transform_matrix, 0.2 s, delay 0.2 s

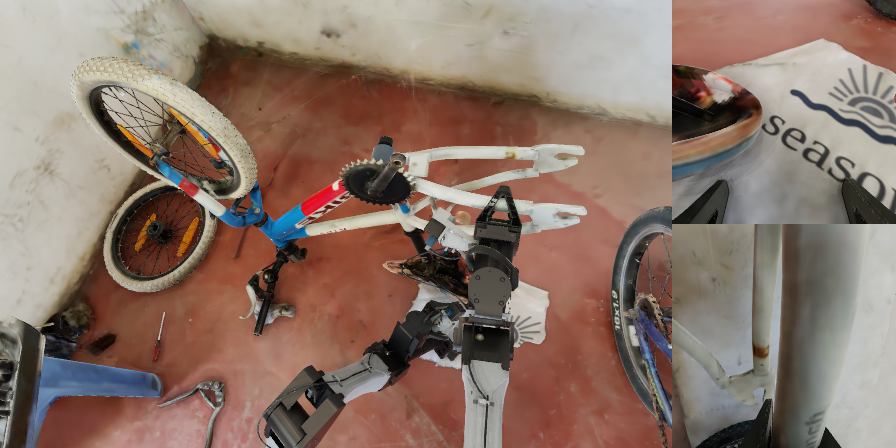R 527 -256 432, 97 -16 17, -16 4 99, 22. L 419 -181 14, 53 -67 -53, -78 -62 0, 82. Camera 143 -203 1128, 41 28 -87, 12 -96 -25
right matrix: 0.161 -0.163 0.973 0.527 0.987 0.039 -0.157 -0.256 -0.012 0.986 0.167 0.432; gripper: 0.022
left matrix: 0.331 -0.784 0.525 0.419 -0.413 -0.621 -0.666 -0.181 0.848 0.003 -0.530 0.014; gripper: 0.082

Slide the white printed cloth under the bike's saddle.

right matrix: 0.116 -0.158 0.981 0.527 0.993 0.018 -0.115 -0.255 0.001 0.987 0.159 0.431; gripper: 0.057
left matrix: 0.336 -0.774 0.536 0.413 -0.414 -0.633 -0.654 -0.180 0.846 -0.002 -0.533 0.029; gripper: 0.083
